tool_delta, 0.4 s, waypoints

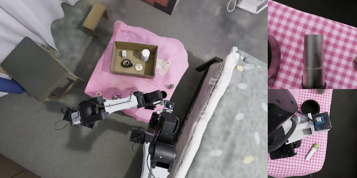R 141 685 -27, 21 87 45, 94 -5 -34, 59. L 144 907 49, 50 87 -5, -13 1 -99, 20. Camera 930, 0 99 16, 100 0 0

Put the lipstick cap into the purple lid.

R500500500500500500501 L498502502499500500480
